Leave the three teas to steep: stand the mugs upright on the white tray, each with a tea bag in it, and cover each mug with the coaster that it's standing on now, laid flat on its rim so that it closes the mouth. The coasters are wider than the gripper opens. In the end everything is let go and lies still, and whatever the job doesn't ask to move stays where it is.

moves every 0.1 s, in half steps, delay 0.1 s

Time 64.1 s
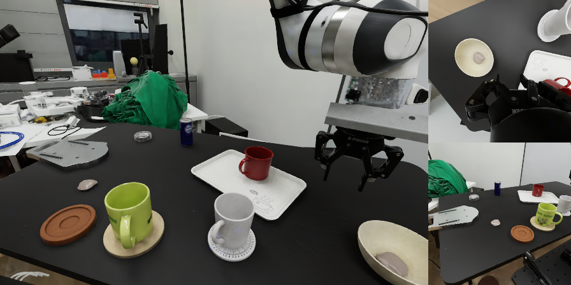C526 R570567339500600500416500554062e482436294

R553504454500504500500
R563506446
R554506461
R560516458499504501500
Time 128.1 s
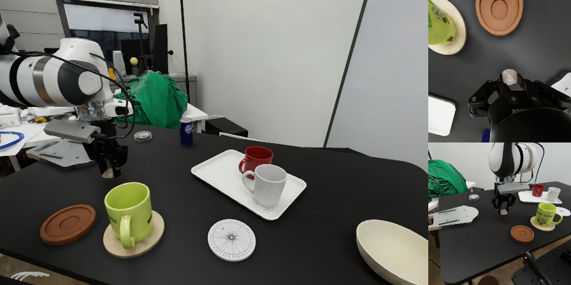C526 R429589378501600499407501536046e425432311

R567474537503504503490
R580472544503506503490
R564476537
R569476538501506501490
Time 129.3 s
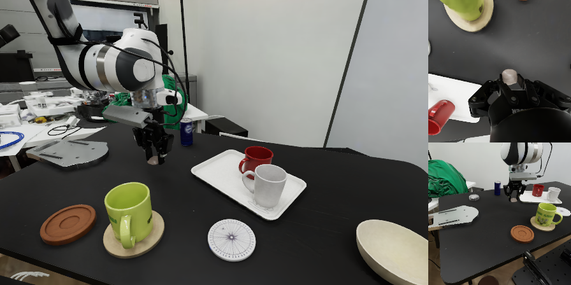C526 R458583388501600499413501550046e437433313

R574492547501506501490
R586492549501506501490
R569492544
R574496544503504503490
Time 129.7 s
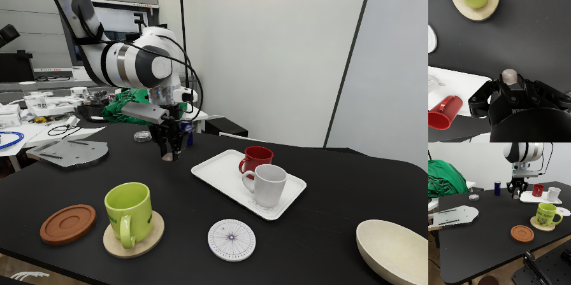C526 R469582392501600499416501554046e440435314

R577500547503506503490
R589502549503508503490
R572502544
R567512542501508501490
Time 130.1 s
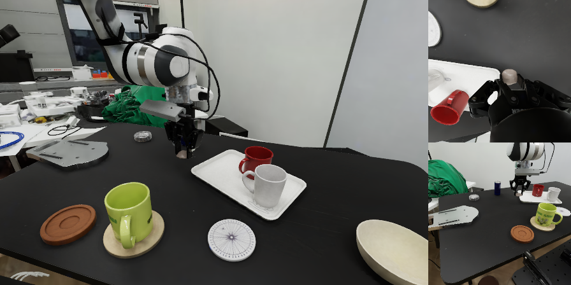C526 R479582396500600499419501558046e444438316

R559520540501510501490
R556524540503510500490
R553524537503510500490
R546518533503510500490
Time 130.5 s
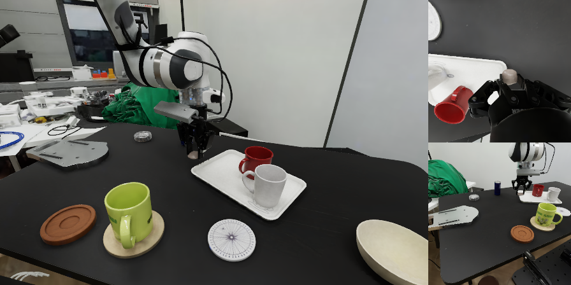C526 R488585399500600499422501563046e448443319

R533518529501508501490
R522518526501508501490
R515518522501506501490
R513518521503506500490
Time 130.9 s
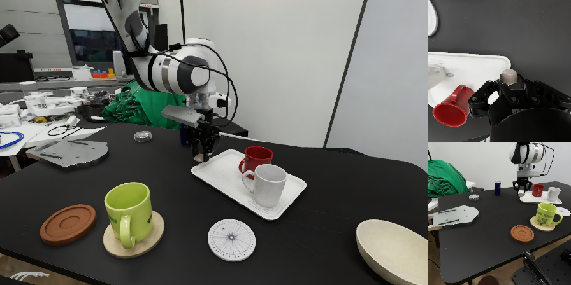C526 R491588400500600498424501565046e449446321

R512518520503506500490
R513518521503506500490
R513516521503504500490
R513510521
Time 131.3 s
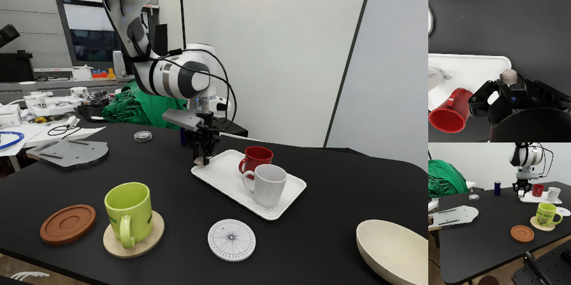C526 R491591400500600498425501567046e449448323

R513504521
R512500520
R513498518
R512498514
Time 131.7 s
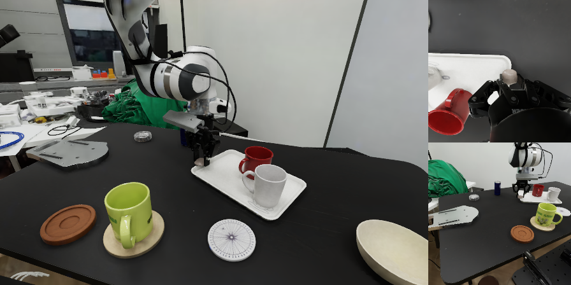C526 R491592401500600498426501567046e450450324

R507500510
R503502506
hold
hold
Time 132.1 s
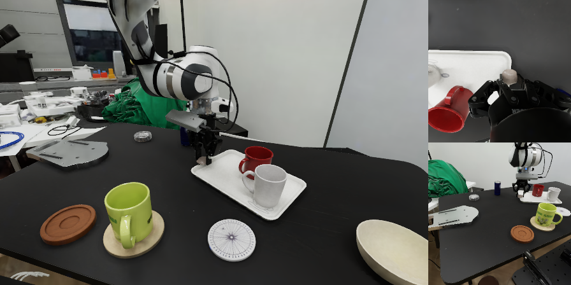C526 R493592403500600499427501568046e450450324

hold
hold
R496498499
R496498499
R496498499
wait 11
R500498497500502500526
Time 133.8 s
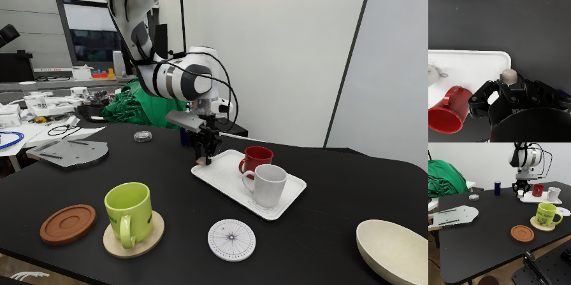C526 R492592403500600499426501567046e450451324

R500498497500502500526
R500498497500500500526
R500498497500500500519
R500498497500500500510
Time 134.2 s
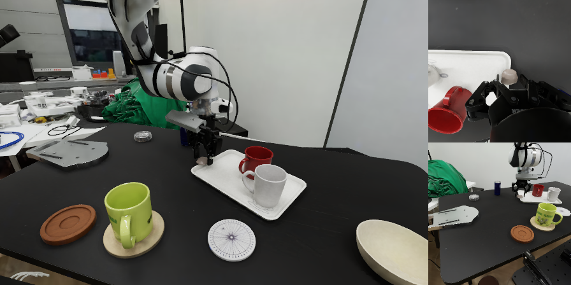C526 R492592403500600499426500568067e450451324

hold
hold
hold
hold
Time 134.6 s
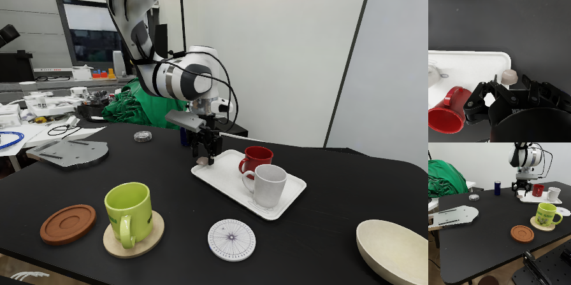C526 R492592403500600499426500568072e450450324

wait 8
R500500503490500487500
R499500504480500475500
R499498504468500464500
R496500510462502458500
R499504516461502454500
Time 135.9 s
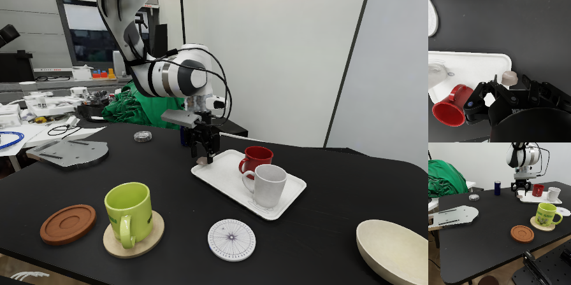C526 R490590401510599489426515566072e443452326

R509508517461504451500
R516508518461504448500
R522508521461502448500
R524510521465502453482
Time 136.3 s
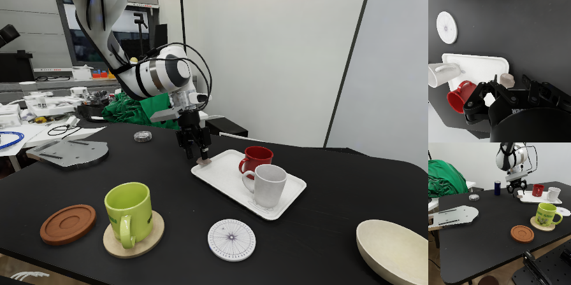C526 R488590401526593473430537561072e433458329

R524514521471500455482
R526512519480500466485
R524510518488500475495
R520504517493502482500
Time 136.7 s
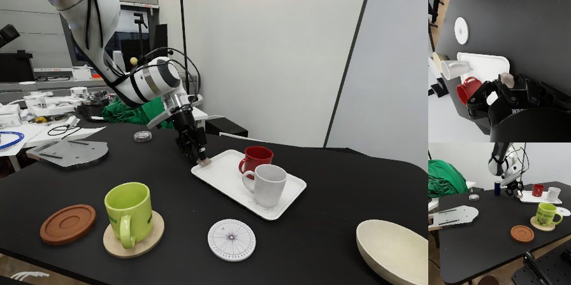C526 R489591402539583461437555555054e429469333

R517498514497502486500
R513496512498502487500
R512498511498502487500
R509500508498500490500
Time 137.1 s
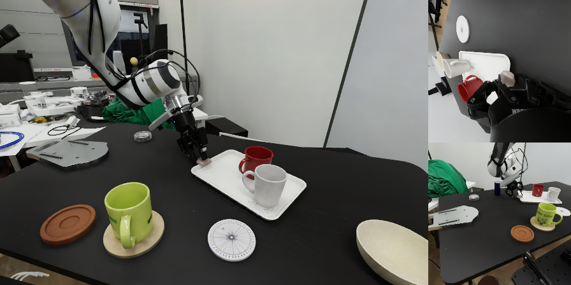C526 R491591402541582460439557555054e428472333

R504502507498500493500
R501502504
hold
hold
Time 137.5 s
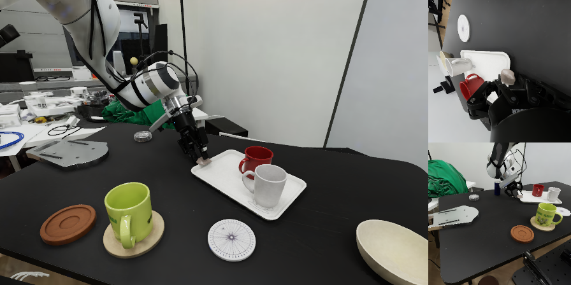C526 R491592403544580459441560554054e428474334

hold
hold
hold
hold
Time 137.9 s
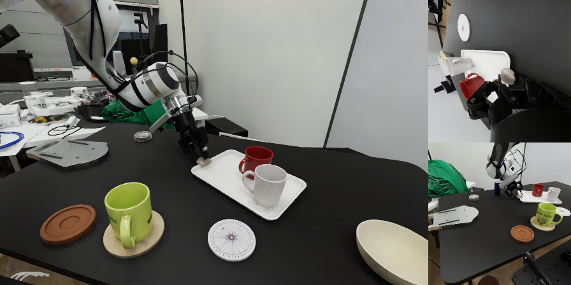C526 R492591404545580459442560554054e428475334

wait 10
R497498497499500501460
R497498500499500501460
R497500500500500500460
R497500500500500500460
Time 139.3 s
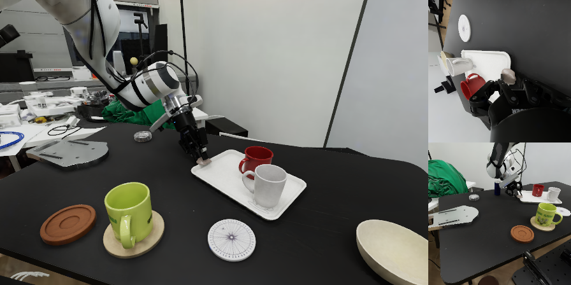C526 R492591403544580459442560554037e428474334

R497502500500498500468
R497502500500498500478
R497502500500498500488
R497504500500498500488
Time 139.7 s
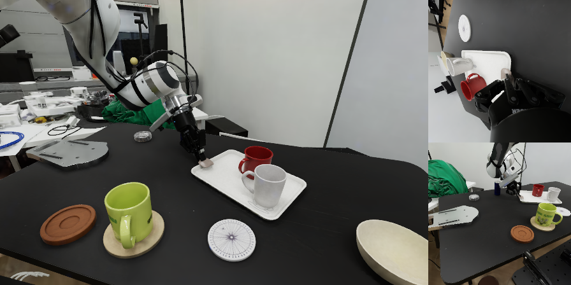C526 R492591403544580459442560554013e428474334

R499504501500498500488
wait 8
R500482503506500506490
R500464503512500511490
R499452501522500524490
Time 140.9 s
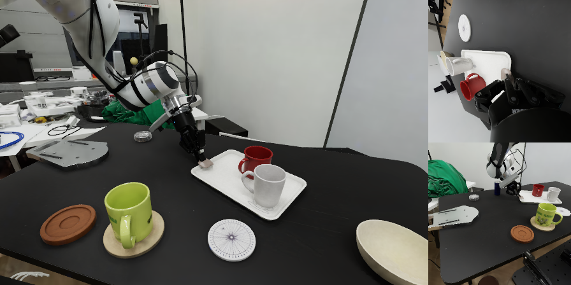C526 R492591404544580460441560554013e428473333

R494444497529502533490
R491444486533504543490
R490444479536506546490
R488446472536506549490
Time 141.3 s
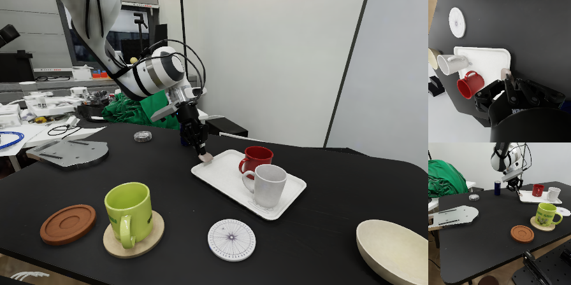C526 R491585406532591474432541561012e432459329

R487446471538504547490
R484448468538504547490
R484448468538504547490
R473430441528494535490
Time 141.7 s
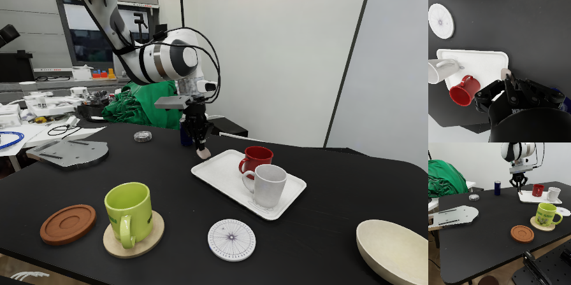C526 R490580404512599490426516566012e439446322

R467412416517484522490
R458414402510480513490
R451424398506482508490
R454436398503484506490
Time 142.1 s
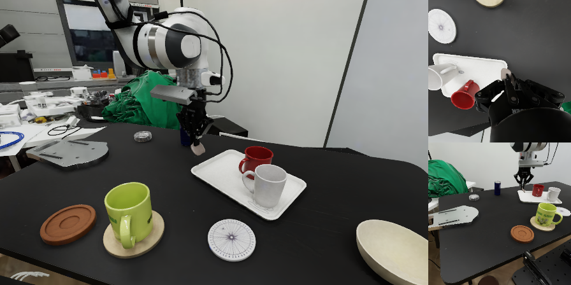C526 R485571394502600499420502560012e443433312

R473454419501488501490
R477462420501488501490
R477466420500488500490
R476468413501488499490
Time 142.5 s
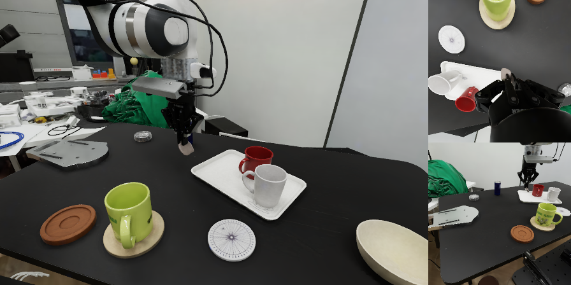C526 R478565382500600499415500553012e442423301

R483470431501492499490
R483468428503490500490
R483466425503488500490
R481464416503486500490
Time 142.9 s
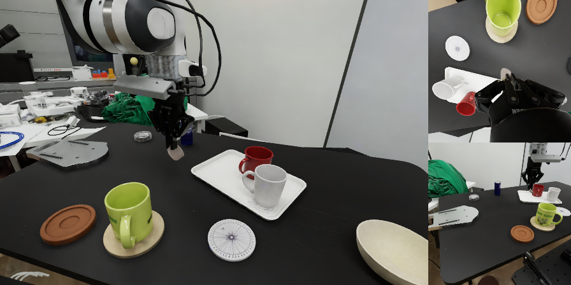C526 R473563371500600499412500547012e441418292

R487466432503490500490
R486464431503492500490
R484464427503494500490
R480464420503494500490
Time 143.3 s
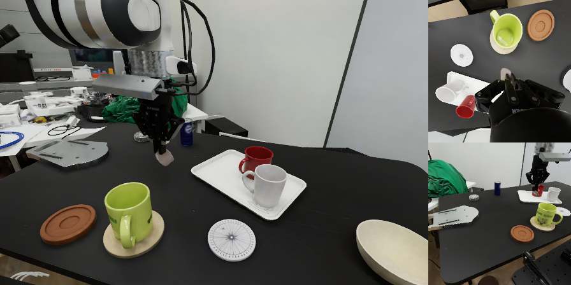C526 R468561360500600499408500539012e441413282

R487468435
R483468434504498501490
R483468434504496501490
R482470435504496501490
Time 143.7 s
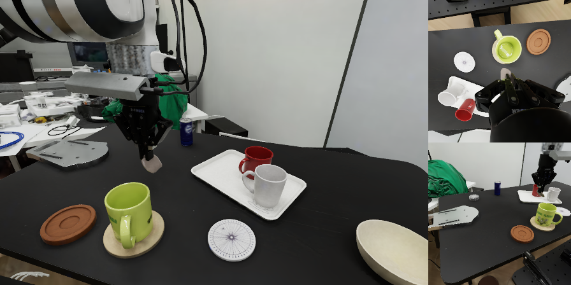C526 R463558349500600498405501533012e441410271

R485470441506498500490
R496474463
R502482472506502500490
R507490479503500500490
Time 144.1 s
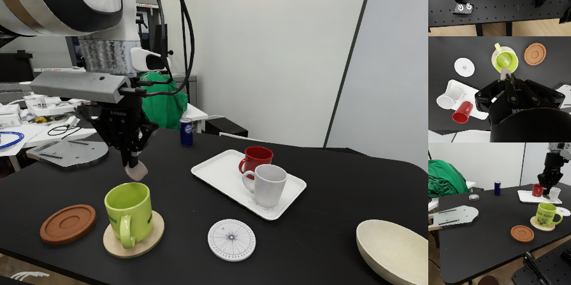C526 R458557340500600499404500527012e440409261

R510494481503498500490
R512496484503498500490
R514494488503498500490
R515494493503498500490
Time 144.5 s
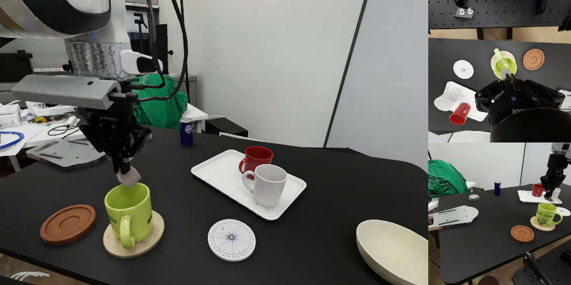C526 R456558335500600499403500523012e440408258

R517492494503498500490
R517492494503498500490
R517492497
R520490502
